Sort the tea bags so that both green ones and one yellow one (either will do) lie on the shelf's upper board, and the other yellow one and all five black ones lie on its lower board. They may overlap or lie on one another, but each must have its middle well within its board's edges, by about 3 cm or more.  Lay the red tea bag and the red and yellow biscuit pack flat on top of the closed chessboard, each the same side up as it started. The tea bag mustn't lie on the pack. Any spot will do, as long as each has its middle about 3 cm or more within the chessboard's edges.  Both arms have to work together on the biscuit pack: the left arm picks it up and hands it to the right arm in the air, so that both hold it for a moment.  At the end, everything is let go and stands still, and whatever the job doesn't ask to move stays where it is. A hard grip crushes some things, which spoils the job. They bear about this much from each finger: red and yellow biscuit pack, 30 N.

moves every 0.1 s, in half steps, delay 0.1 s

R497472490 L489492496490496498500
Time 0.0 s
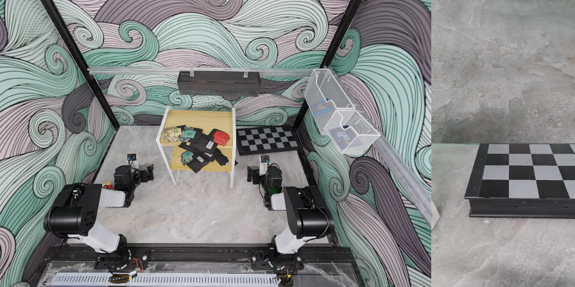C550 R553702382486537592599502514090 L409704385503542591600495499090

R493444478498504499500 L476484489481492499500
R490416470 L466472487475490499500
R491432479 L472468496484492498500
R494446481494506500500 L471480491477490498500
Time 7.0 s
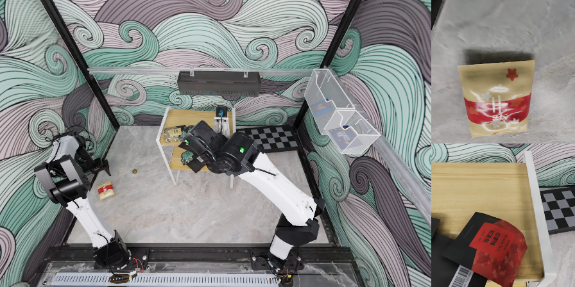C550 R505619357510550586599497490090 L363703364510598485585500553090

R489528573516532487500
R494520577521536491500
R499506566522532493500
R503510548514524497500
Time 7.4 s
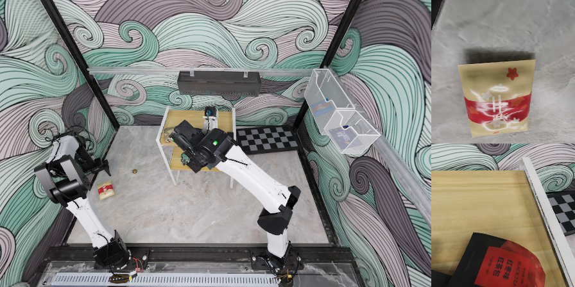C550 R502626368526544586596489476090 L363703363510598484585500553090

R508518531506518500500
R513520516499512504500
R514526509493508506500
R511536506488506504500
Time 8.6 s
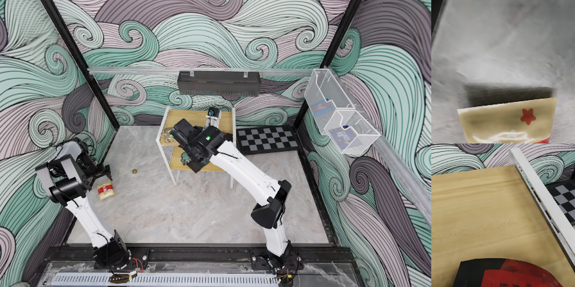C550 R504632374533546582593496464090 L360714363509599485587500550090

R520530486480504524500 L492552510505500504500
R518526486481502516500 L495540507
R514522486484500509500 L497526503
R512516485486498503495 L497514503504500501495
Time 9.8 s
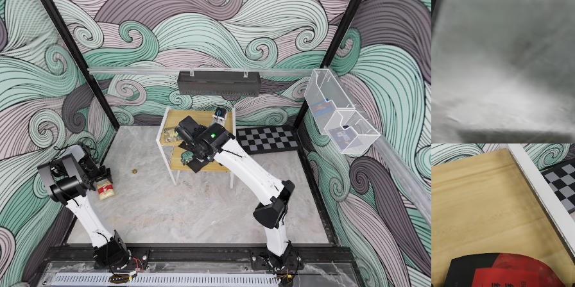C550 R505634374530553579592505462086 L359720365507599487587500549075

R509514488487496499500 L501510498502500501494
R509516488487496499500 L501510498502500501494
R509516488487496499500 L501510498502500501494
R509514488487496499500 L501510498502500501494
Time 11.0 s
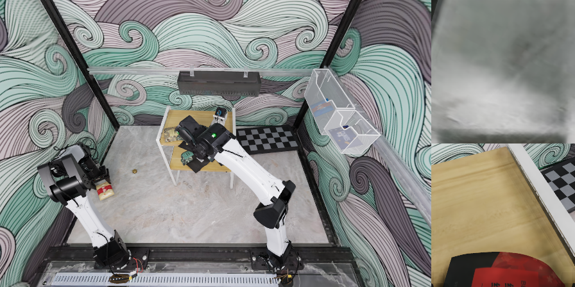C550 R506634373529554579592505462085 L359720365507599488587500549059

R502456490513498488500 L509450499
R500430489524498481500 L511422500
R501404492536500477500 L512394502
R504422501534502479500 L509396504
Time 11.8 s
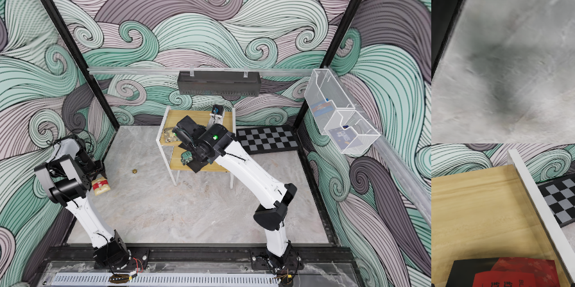C550 R504628370528549583595501468084 L359708365507599487587500550059

R510458512523510491500 L510444502
R510458512523510491500 L509444504
R510458512523510491500 L511444504
R511460511523510491500 L512450502
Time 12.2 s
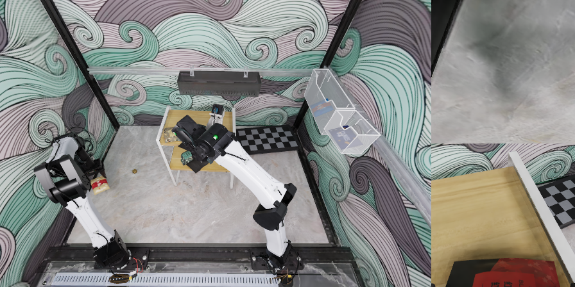C550 R504627370528548583595501468083 L360705365508599486587500550059

R511460511523510491500 L510456502
R514462509523510491500 L510462502
R514462509520510493500 L507462503506500502500
R514464509520510493500 L507462503506500502500
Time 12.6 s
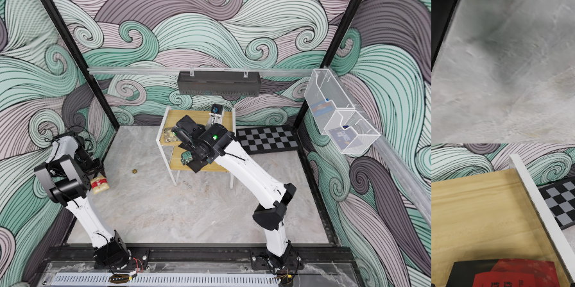C550 R504627370528547584595501468083 L360704364508599485587500550059

R514466508517510494500 L507462505507500503500
R512476507515508493500 L507464505507500503500
R512476507515508493500 L507464505507500503500
R508482507513506494500 L507464505507500503500
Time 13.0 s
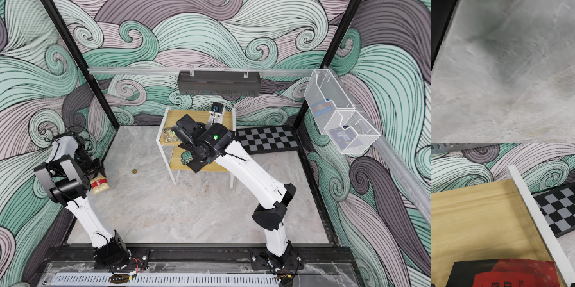C550 R505624371529544585594501467083 L360704364508599485587500550059

R504484506512506496500 L507464505507500503500
R505484504511506498500 L507464505507500503500
R505484504511504498500 L507468505506500502500
R505486504509504499500 L505478504
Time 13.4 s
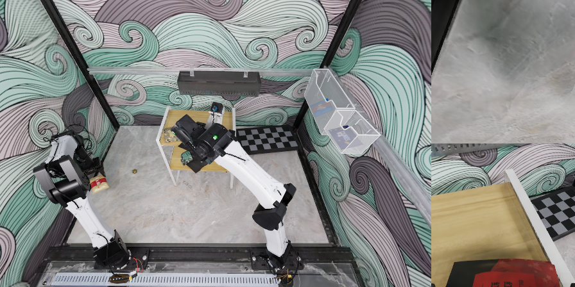C550 R505624371531543585594500466083 L360701365507599487587500549059

R505486504509504499500 L504492501
R506480502510504502500
R504482501510504502500
R504480501510504502500
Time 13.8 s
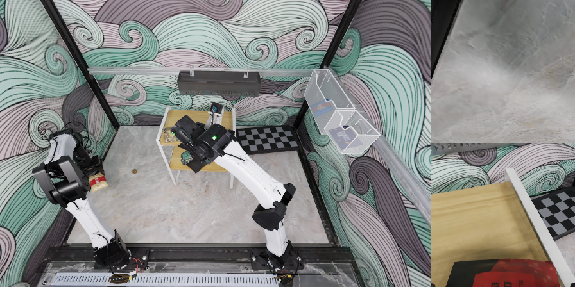C550 R505625371531543585594499466083 L361699365506599488587500549059

R504480501510504502500
R506480502510504502500
R506482502510504502500
R506482502510504502500
R504482501510504502500
R504482501510504502500
R506482502511504500500
R516476502508494501500 L525502484500496500500
R525472501504484500500 L551500468498492499500
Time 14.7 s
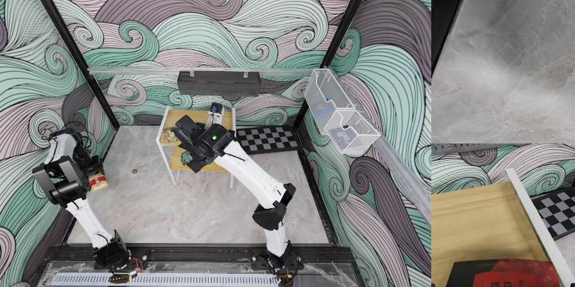C550 R505625371531543585594498467083 L361699365506599488587501550059

R534464500503476503500 L573498455498490499500
R525456501505478508500 L556488470504490501500
R516460504505474510500 L553488473507488503500
R508472507500470506500 L556494470506486502500
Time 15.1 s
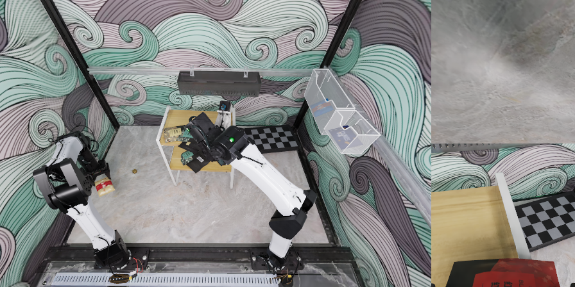C550 R512622370524544587597497475083 L371698359507599485585501552059

R512482509497464503500 L571500459503486499500
R505480508500472504500 L556498472504488500500
R508474507502470505500 L554498471504488500500
R509472510502468507500 L558500466504486500500
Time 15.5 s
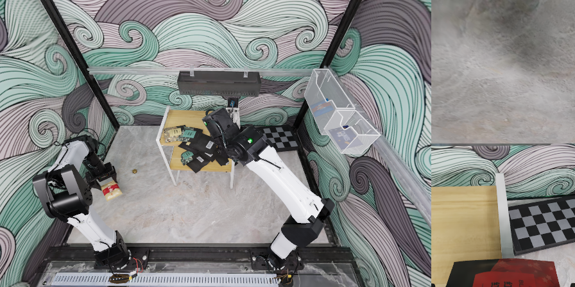C550 R516621370513548587599496487083 L381697353508599486583502556059

R517480513498466506500 L572502457503484499500
R513478511502472505500 L558498466503488499500
R519480518504480506500 L556498470504486500500
R532484529504488506500 L558502464503484499500
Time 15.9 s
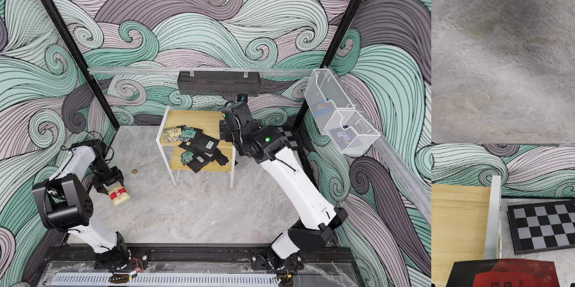C550 R522619372503552586600497499083 L390696347508599487581501559059

R549486540506494507500 L573504453498484499500
R538486534507496505500 L558500464501486498500
R536486535509494505500 L556500466501484498500
R541482539511494506500 L559504458499482497500
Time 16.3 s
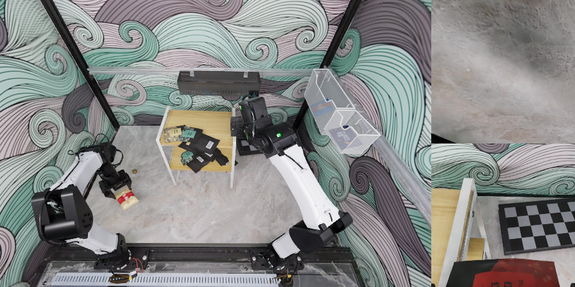C550 R531621376503554584600497498083 L401695342508599488578501562059

R557482547511498506500 L571504448496482499500
R543480540511498504500 L558504460498486499500
R536482541511496504500 L556502459496484499500
R537488548511494504500 L559504452494482498500
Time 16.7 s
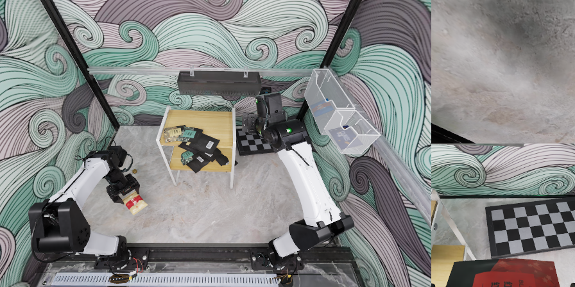C550 R542621381505555583600497496083 L411694336509599490576500565059

R551492558511496504500 L571506443494480498500
R538494553510498502500 L555504452494484498500
R524508556508494501500 L555504457494480498500
R518518558507494503500 L561506459494478500500
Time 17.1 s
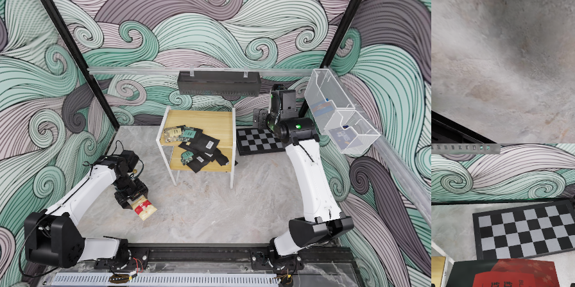C550 R551622386506555583600498493083 L421693330510599491573499568059

R527524564507496503500 L573508453494480500500
R528534568507498503500 L580506464494478500500
R517540568507496503500 L581506477494474498500
R507542565509496504500 L581508490496472499500
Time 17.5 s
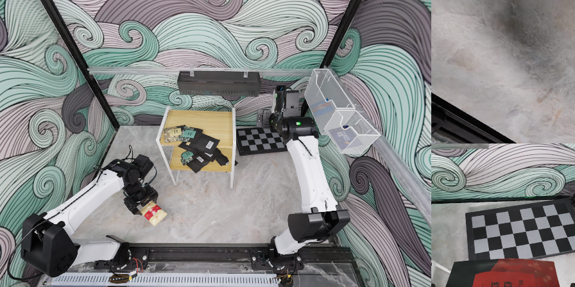C550 R557628392506557582600499493083 L433693324510599489570501571059

R503544565512496502500 L585506507498474499500
R501544565512496502500 L590504523501474498500
R499546566512498502500 L593502531501474496500
R498526555514498503500 L565504525501478496500
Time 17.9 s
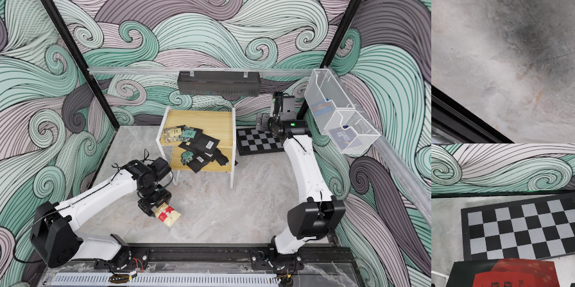C550 R558639398505559580600500494083 L447693324510599488565502576059

R499530553514498503500 L565504525501480496500
R500532556514498503500 L571504527499482497500
R503544561512500502500 L587504531499484497500
R499536553512500502500 L567506527501486498500
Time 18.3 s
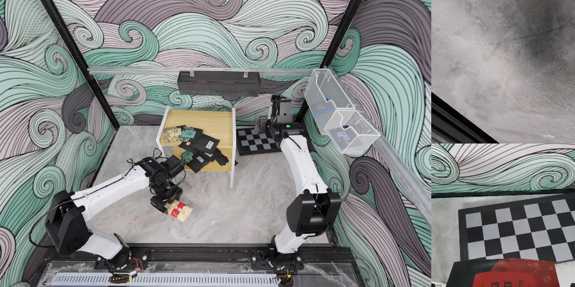C550 R558646403505559580600501494083 L458693327512599489559502581059

R500544556510500502500 L535506515501488498500
R501546558512500502500 L511506506501492498500
R503546561514500503500 L504504506
R504560563509500504500 L504504506
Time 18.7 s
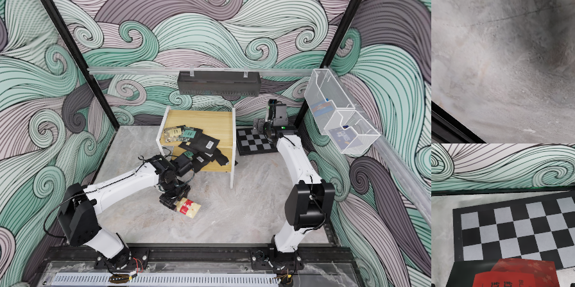C550 R559656409505560579600501493083 L464693329513599490555501583059

R504564563509500504500 L503504503
R502554563511500504500 L503504503
R503558561511500504500 L503504503
R502560563511500504500 L503504503
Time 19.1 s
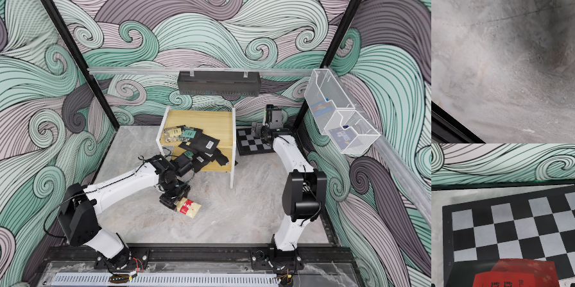C550 R560668415505562578600501493083 L464693329513599490555501584059

R503556559511500504500 L503504503
R503562559511500504500 L503504503
R503564561511502504500 L501504503
R503558559511502504500 L500504500
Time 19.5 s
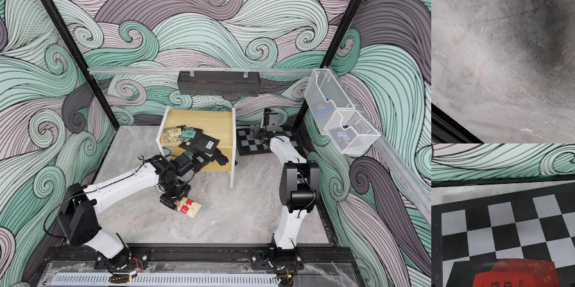C550 R560679422505563577600502493083 L464693330513599491555500584059

R503562559511502506500 L500504500
R504560562511502506500 L500504500
R504550562512502507500 L498504499
R504546562515502506500 L498504499
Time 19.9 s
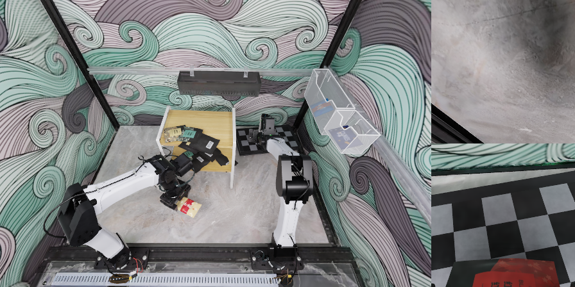C550 R561693427505566575600502492083 L465693330514599491555500584059

R503542559515502506500 L498506499
R504532551518502505500 L498506499
R504528540518502505500 L498504499
R505530527516502504500 L498506499
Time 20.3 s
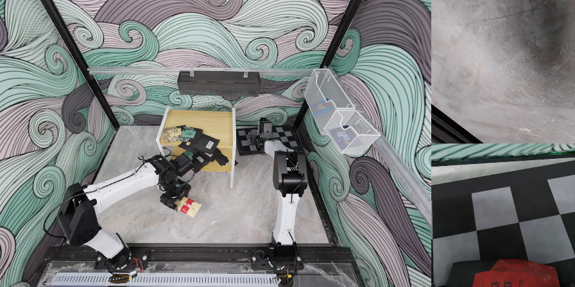C550 R562703432505565575600503492083 L465693330514599491555500584059

R504544519511500504500 L498506499
R502542511507500505514 L498504499
R502540507502500505507 L498504499
R499536502500500504505 L498506499
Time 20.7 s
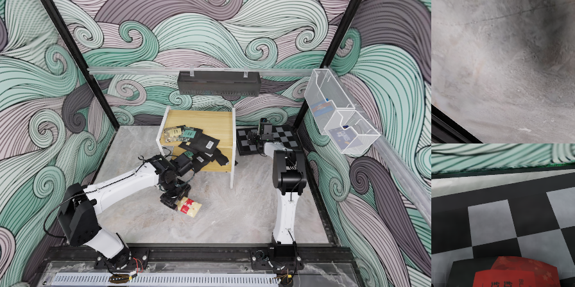C550 R563705434505562579600503492087 L465693330514599491555500584059

R498520506 L498504499
R498512506505500504500 L498504499
R497510507506500502500 L498504499
R497488503508498501500 L498506499
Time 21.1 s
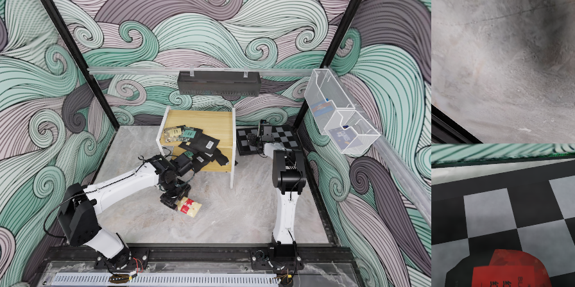C550 R563707434504563578600504492090 L465693330514599491555500584059

R496470500511498498500 L498506499
R494456498514496497500 L498504499
R494450500514496497500 L498504499
R495438502517496496500 L498504499
R494434504519496496500 L498504499
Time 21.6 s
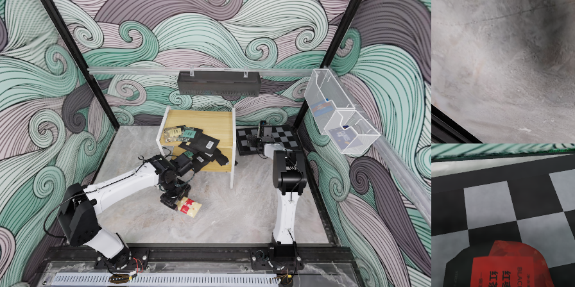C550 R563707433504563577600503492090 L465693330514599491555500584059

R495436502517496496500 L498504499
R495440502517498496500 L498504499
R497442503517498496500 L498504499
R495446502514498497500
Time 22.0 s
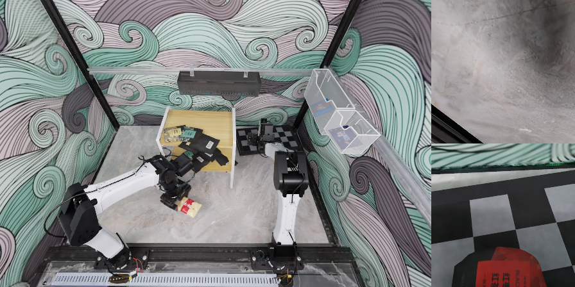C550 R563702432504561579600502494090 L465694330514599491555500584059

R493448502514496497500
R493446502514496497500
R493452502514498497500
R493460502511498498500
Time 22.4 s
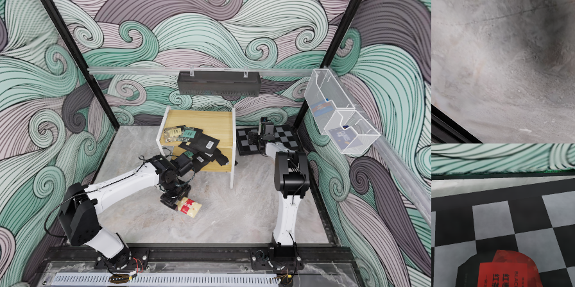C550 R563699432504560580600501494090 L465694330514599491555500584059

R494466504511498498500
R492470503511498498500
R494468504511498498500
R494470504511498500500
R493468506511498500500
R493468506511498500500
R494468504511500498500
R494466504511500498500
R493468506511498498500
R493468506511498500500
R492466505511498500500
R493466506511498500500
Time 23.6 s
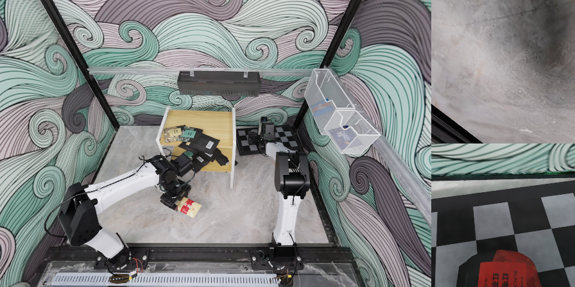C550 R563699432504560580600500495090 L465694330513599490555501584059

R492462476511498500500
R492456448511496500500
R491448424511496498500
R491438451517494500500
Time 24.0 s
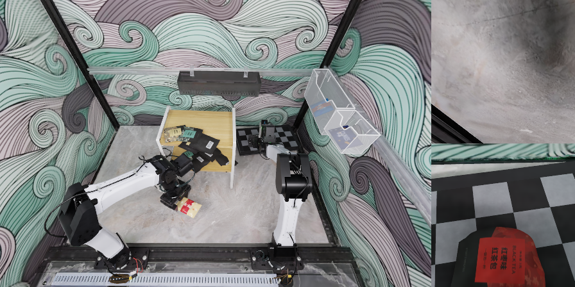C550 R563700425504563578600500495090 L465694330513599490555501584059

R491436456520494499500
R489444451519494501500
R491456428515492501500
R491454451515494501500
